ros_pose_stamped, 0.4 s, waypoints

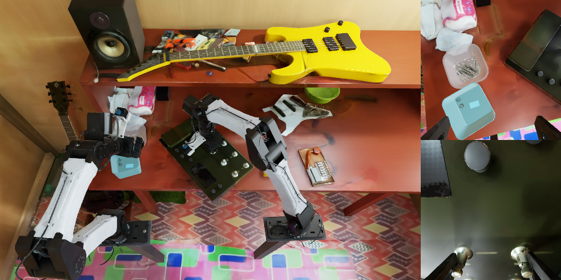R 326 -5 64, -2 0 -100, 79 61 -2, 76. L 266 265 203, 58 -15 -80, -25 -97 0, 94. Camera -184 -4 958, 51 -1 -86, -3 -100 0
right_pose: {position: {x: 0.3258, y: -0.0051, z: 0.0638}, orientation: {x: -0.442, y: -0.897, z: 0.006, w: 0.010}}
right_gripper: {position: 0.0765}
left_pose: {position: {x: 0.2656, y: 0.2651, z: 0.2028}, orientation: {x: 0.941, y: -0.122, z: 0.312, w: 0.041}}
left_gripper: {position: 0.0939}

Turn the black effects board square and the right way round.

right_pose: {position: {x: 0.3307, y: -0.0197, z: 0.0596}, orientation: {x: -0.647, y: -0.762, z: 0.008, w: -0.004}}
right_gripper: {position: 0.0356}
left_pose: {position: {x: 0.2654, y: 0.2651, z: 0.2027}, orientation: {x: 0.942, y: -0.122, z: 0.311, w: 0.041}}
left_gripper: {position: 0.0944}
